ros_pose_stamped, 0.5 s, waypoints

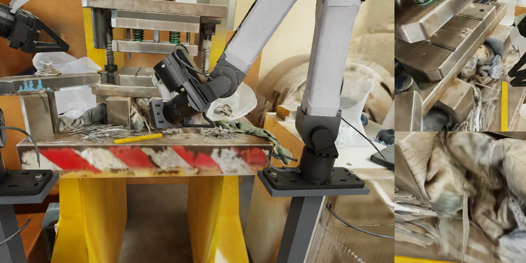R 197 15 54, 73 43 -53, 48 -88 -5, 22. L 175 221 232, 55 -75 -38, -83 -53 -16, 28. Camera -417 6 274, 92 -14 -37, -13 -99 6
right_pose: {position: {x: 0.1969, y: 0.0153, z: 0.0536}, orientation: {x: -0.850, y: -0.205, z: -0.465, w: 0.142}}
right_gripper: {position: 0.0220}
left_pose: {position: {x: 0.1752, y: 0.2213, z: 0.2323}, orientation: {x: 0.704, y: -0.439, z: 0.518, w: 0.207}}
left_gripper: {position: 0.0283}

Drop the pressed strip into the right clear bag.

right_pose: {position: {x: 0.2217, y: 0.0329, z: 0.0410}, orientation: {x: -0.850, y: -0.205, z: -0.465, w: 0.136}}
right_gripper: {position: 0.0221}
left_pose: {position: {x: 0.1744, y: 0.2210, z: 0.2319}, orientation: {x: 0.704, y: -0.439, z: 0.518, w: 0.207}}
left_gripper: {position: 0.0285}
